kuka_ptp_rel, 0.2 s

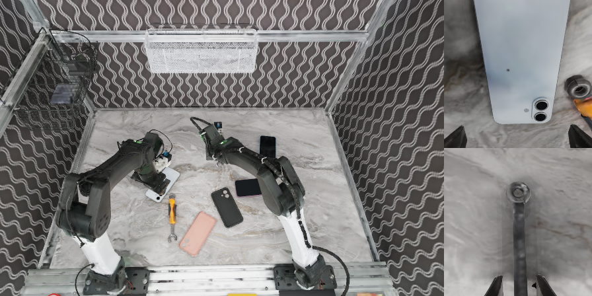R joints 36 131 101 -30 19 29, 478 -29 41, 57 0 -82, 2 -100 1, 29. L joints -15 104 73 -59 0 16, 314 219 53, -2 1 -100, -51 -86 0, 89. Camera -101 -9 935, 55 -3 -83, -2 -100 2

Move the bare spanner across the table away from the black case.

R: PTP_REL {A1 0.31, A2 3.21, A3 3.79, A4 -1.92, A5 1.31, A6 2.25}
R: GRIP(3.4)
L: PTP_REL {A1 -0.03, A2 0.30, A3 -1.43, A4 1.56, A5 0.00, A6 -0.03}
L: GRIP(88.4)
